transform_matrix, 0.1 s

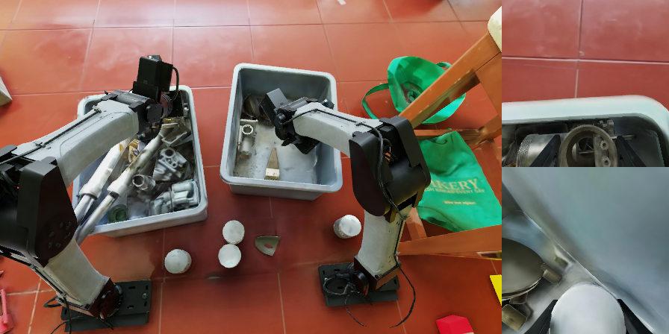R 406 -241 44, 30 -55 -78, -84 -54 5, 56. L 495 168 118, 65 2 -76, 3 -100 1, 54. Camera 40 -2 719, 38 -7 -92, -8 -100 5
right matrix: 0.445 -0.842 0.304 0.406 -0.642 -0.537 -0.548 -0.241 0.624 0.049 -0.780 0.044; gripper: 0.056
left matrix: 0.759 0.031 0.651 0.495 0.027 -1.000 0.016 0.168 0.651 0.005 -0.759 0.118; gripper: 0.054

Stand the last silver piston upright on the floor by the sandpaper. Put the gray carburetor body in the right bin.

right matrix: 0.440 -0.842 0.310 0.407 -0.646 -0.538 -0.542 -0.240 0.623 0.038 -0.781 0.064; gripper: 0.016
left matrix: 0.766 0.024 0.643 0.487 0.020 -1.000 0.013 0.167 0.643 0.003 -0.766 0.154; gripper: 0.013
